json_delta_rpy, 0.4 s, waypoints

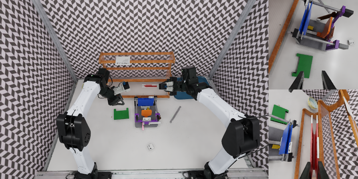R 435 -80 248, 47 74 -49, 74 -2 67, 14. L 367 148 196, 7 -58 -81, -96 -26 11, 33. Camera -104 64 875, 64 1 -77, -1 -100 -2

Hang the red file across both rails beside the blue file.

{"right": {"position": {"x": -39.3, "y": 24.5, "z": 8.4}, "rotation": {"roll": -0.4, "pitch": 24.4, "yaw": 1.5}, "grip": 0.00}}
